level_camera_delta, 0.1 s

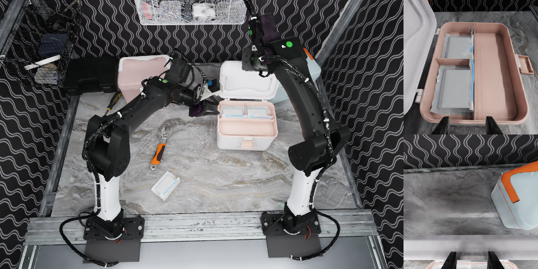R 181 600 586, 2 76 65, 100 0 -3, 31. L 54 713 475, 85 53 -2, -2 0 -100, 39. Camera 897, 1 89 46, 100 -1 0

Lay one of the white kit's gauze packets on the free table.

R500500500500500500497 L520511499500500500501
